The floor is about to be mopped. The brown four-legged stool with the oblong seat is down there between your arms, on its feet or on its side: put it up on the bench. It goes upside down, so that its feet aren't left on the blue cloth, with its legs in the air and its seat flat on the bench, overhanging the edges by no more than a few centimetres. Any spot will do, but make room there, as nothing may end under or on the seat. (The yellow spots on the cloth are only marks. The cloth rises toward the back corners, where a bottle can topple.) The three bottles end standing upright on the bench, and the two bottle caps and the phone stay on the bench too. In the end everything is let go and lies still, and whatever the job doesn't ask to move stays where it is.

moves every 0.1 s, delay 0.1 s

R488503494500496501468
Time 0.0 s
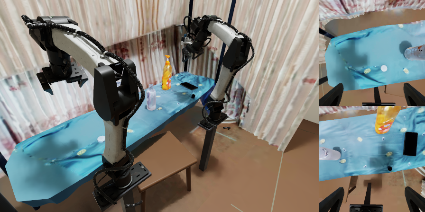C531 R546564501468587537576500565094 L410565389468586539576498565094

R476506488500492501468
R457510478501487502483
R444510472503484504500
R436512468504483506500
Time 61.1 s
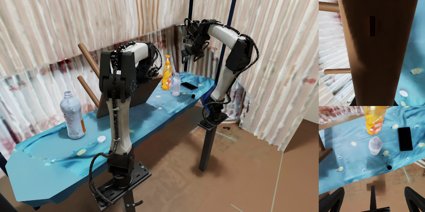C531 R547567502474586545586500550093 L465587445462582543551557435025

L511493511505503494490
L511493511505503495490
L512493511505503495490
L511493510505503495490
L511493510506503495490
L511493510506503495490
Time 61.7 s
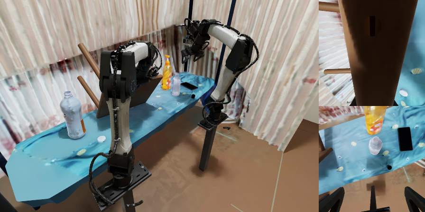C531 R547567502474586545586500550093 L465587445462582542551557435025

L513490511515500499490
L514486512524498503490
L517485505533495507490
L517479503540493510490
L515473503546491512490
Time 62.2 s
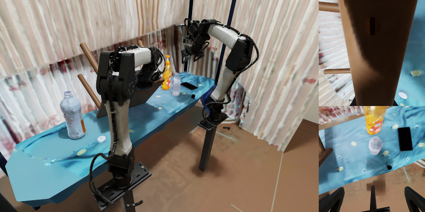C531 R547567502474586545586500550093 L469591441456575550545567441025

L514466503551489512490
L508468508551489512490
L503470512551488510490
L496473518547488509490
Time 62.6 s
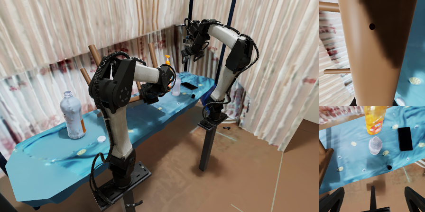C531 R547567502474586545586500550093 L475602435447556564531582452025

L491476520544488508490
L487473521542487505490
L485473519541487504490
L484473515539487503490
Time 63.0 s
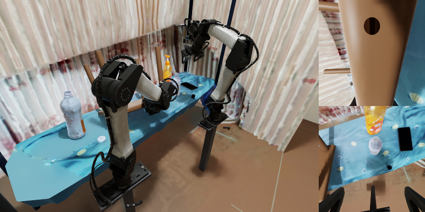C531 R547567502474586545586500550093 L476611437445541572522591465025

L483473511537487502490
L483475507535487501490
L484478504533488499490
L486485501527489498490
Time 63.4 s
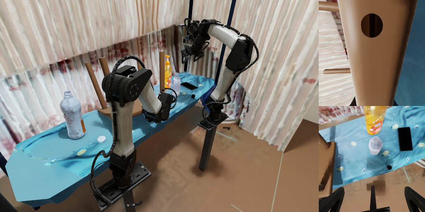C531 R547567502474586545586500550093 L475619438443529577513596474025

L488493499522491497490
L491488507515494492518
L493484515509496487518
L491487518503497483534
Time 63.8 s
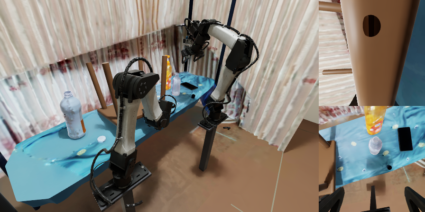C531 R547567502474586545586500550093 L474625438444529577510595472042

L491483521504495481518
L493482518504494481521
L494484514503493483512
L499489503501494484506
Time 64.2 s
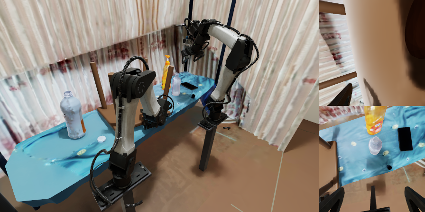C531 R547567502474586545586500550093 L472632440447546571520588457072

L506499490497495487500
L513499479498496490500
L518499469499496492500
L524497463500497494500
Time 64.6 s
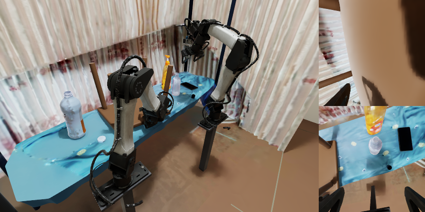C531 R547567502474586545586500550093 L475633436449555566528584452072

L524492463503496496500
L517473470508493498500
L514454479514492498500
L508435488518491499500
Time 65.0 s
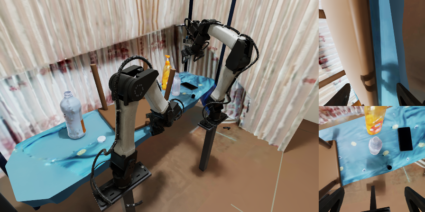C531 R547567502474586545586500550093 L483635424451560563525579444072

L504424494520491499500
L501423492518491499500
L502425488515492499500
L505428487513494498500
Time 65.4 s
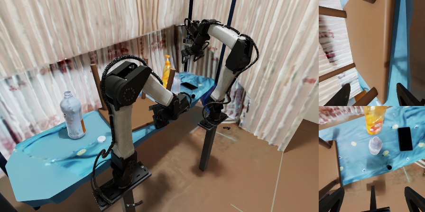C531 R547567502474586545586500550093 L489616421450556566528583452072

L507430488513495497500
L499450488510496500500
L492470487508497503500
L489482491507497504500
